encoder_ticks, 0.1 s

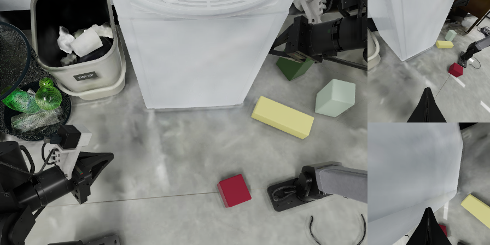R joints -7 73 81 -66 -33 18, 302 -249 283, 49 50 -71, -9 -78 -61, 0. L joints -10 43 41 -44 48 20, 182 155 219, 33 -81 -49, -82 -50 27, 0. Camera 24 34 745, 34 -10 -94, -28 -96 0
1973,2878,2967,1299,1672,2254,0,1930,2541,2520,1551,2596,2271,0

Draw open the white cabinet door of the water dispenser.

2011,2864,2945,1329,1669,2312,0,2084,2634,2544,1421,2912,2653,0
